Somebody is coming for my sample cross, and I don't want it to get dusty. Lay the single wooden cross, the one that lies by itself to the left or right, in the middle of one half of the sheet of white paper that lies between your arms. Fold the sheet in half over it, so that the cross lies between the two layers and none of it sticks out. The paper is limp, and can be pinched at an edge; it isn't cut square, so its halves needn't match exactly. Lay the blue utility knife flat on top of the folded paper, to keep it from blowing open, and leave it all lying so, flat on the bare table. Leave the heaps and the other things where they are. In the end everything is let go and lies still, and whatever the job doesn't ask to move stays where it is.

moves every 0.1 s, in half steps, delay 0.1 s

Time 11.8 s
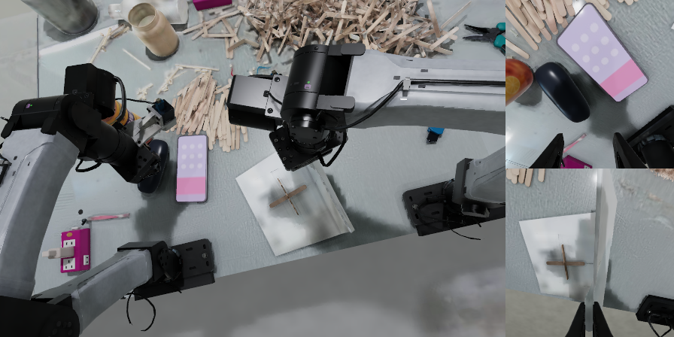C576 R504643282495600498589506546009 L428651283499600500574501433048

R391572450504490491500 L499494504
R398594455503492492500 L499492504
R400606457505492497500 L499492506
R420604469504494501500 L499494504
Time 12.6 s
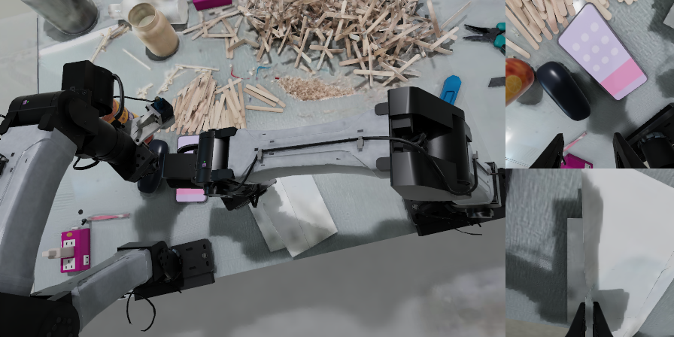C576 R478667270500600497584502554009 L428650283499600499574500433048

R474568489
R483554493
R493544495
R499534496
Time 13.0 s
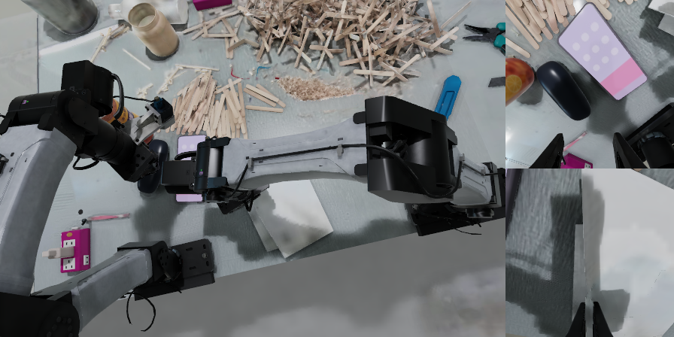C576 R474672270497600497584504554009 L428650283499600499574500433048

R503532494503498494500
R505532495503498494518
R507530495503498494518
R507526495503498494512
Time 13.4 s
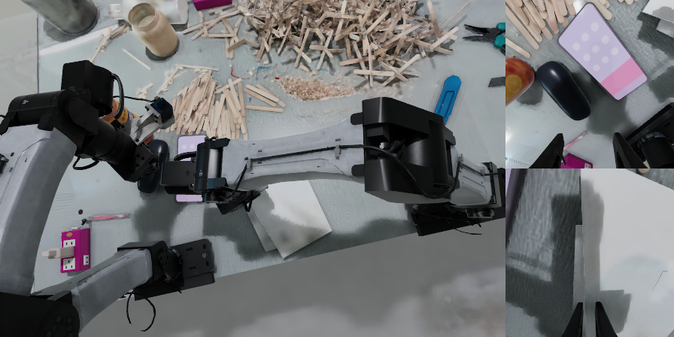C576 R474673269497600497584504554019 L428650283499600499574500433048

R507518497
R502508500
hold
hold
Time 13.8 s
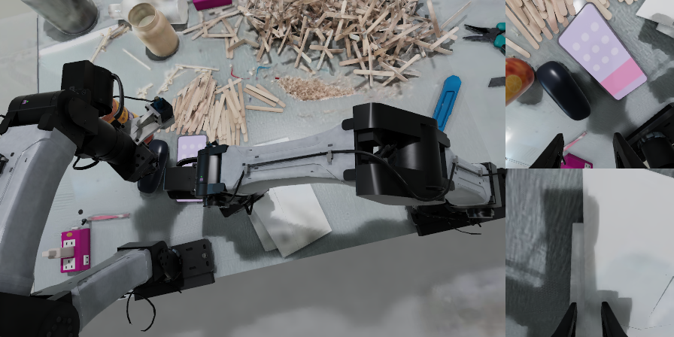C576 R474676269499600498583502555025 L428650283499600499574500433048

hold
hold
hold
hold
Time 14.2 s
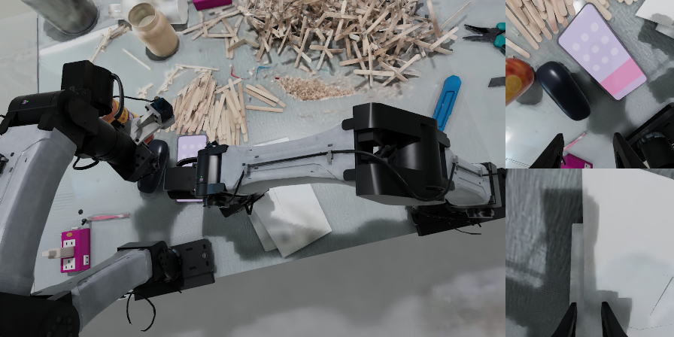C576 R474676269499600498584501555025 L428650283499600499574500433048

hold
R506462503
R511424504
R556404527500512500509
R597394548501524504509
R640404568501538504512
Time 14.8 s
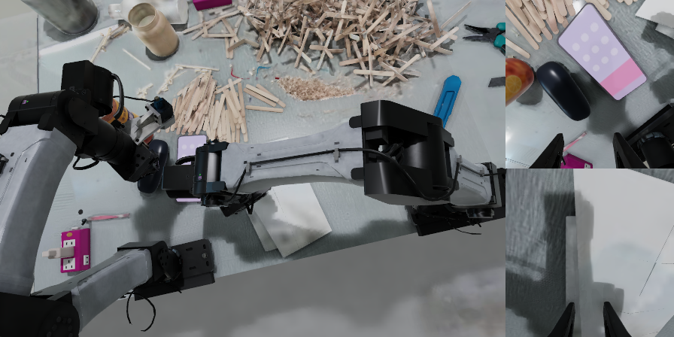C576 R481669270502600498585499553034 L428650283499600499574500433048

R652420583501546504508
R649446584501548504511
R648464580501546504508
R646472578501544504511
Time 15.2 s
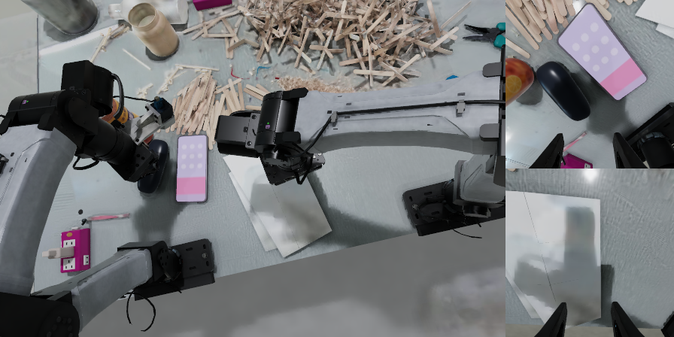C576 R508660284503600498596498529048 L428650283499600499574500433048

R642474579503544507508
R640478580502542509511
R644482579503540507507
R647492574503536505500
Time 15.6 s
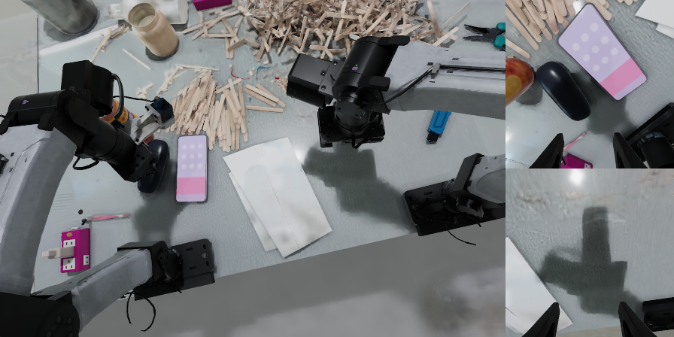C576 R532658298500600498600500500061 L428650283499600499574500433048

R651498566502532502500
R654508557502530500500
R655514555502528500500
R648518549502524500500
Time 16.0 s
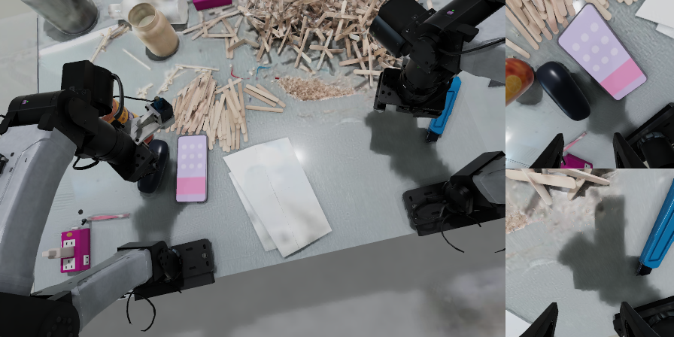C576 R555660309499600498597500474061 L428650283499600499574500433048

R639520552504520503500
R602520545508506503500
R572524538508494503500
R532516524508486501500
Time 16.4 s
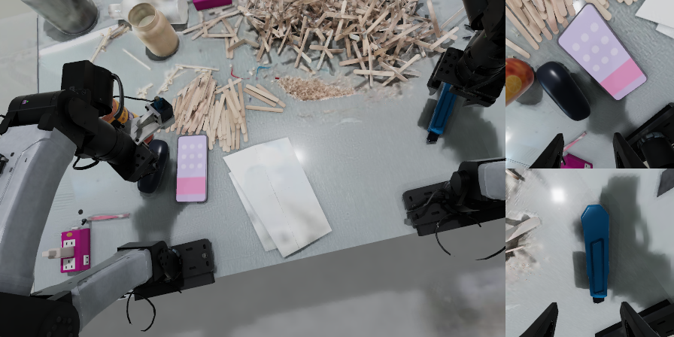C576 R578664315499600497589499455061 L428650283499600499574500433048

R513506519508486501500
R502498513508488501500
R501496508506492503500
R501496506504494503500
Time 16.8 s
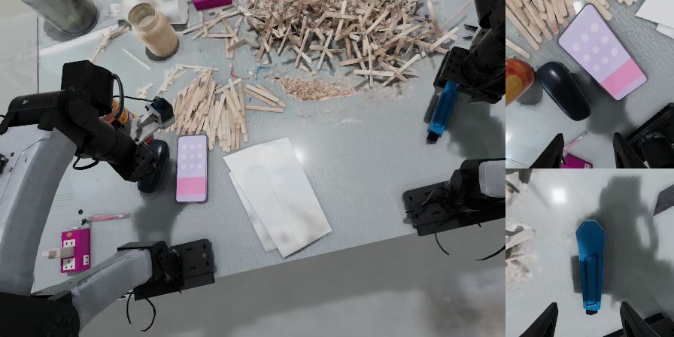C576 R580666317499600498592500460061 L428650283499600499574500433048

R501496504
R499496504
R499496504
R497496504
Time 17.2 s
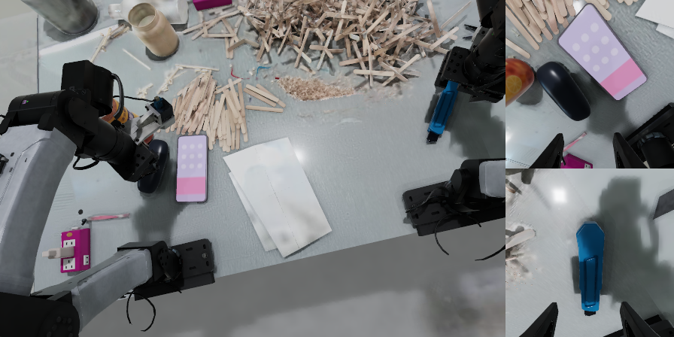C576 R581666318499600499592500462061 L428650283499600499574500433048

R497496504
R497496504
R498496502
R500496502
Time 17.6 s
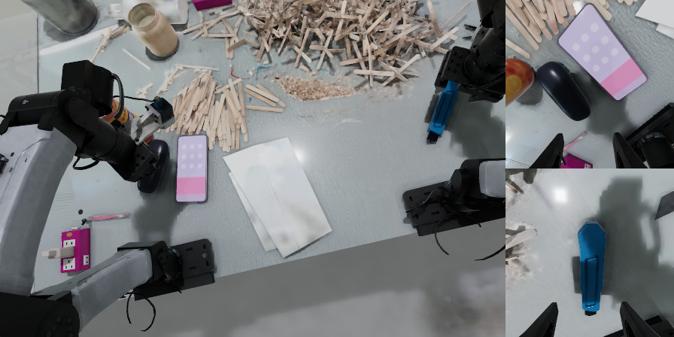C576 R581666318498600499593501462061 L428650283499600499574500433048

R500496502
hold
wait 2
R502522498
R503544496
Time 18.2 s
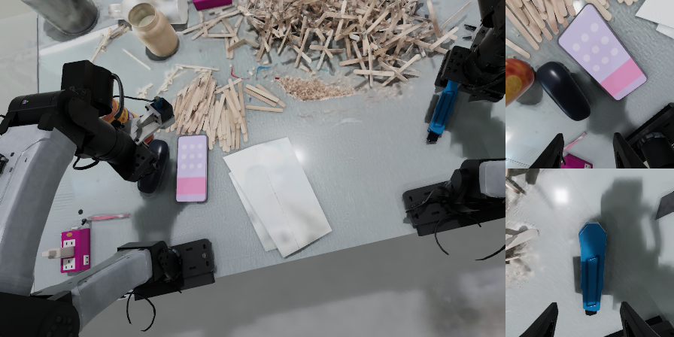C576 R581665318498600500593502462061 L428650283499600499574500433048

R503562492
R503568494
R502560500
R501550504
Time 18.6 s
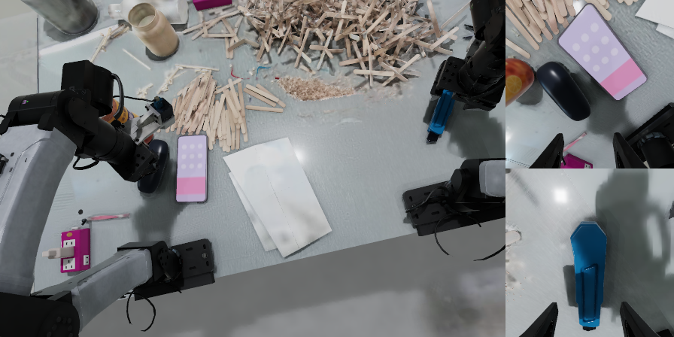C576 R581673316498600499592502461061 L428650283499600499574500433048

R501534506
R499522504
R500514500500500500494
R501512494496500499494
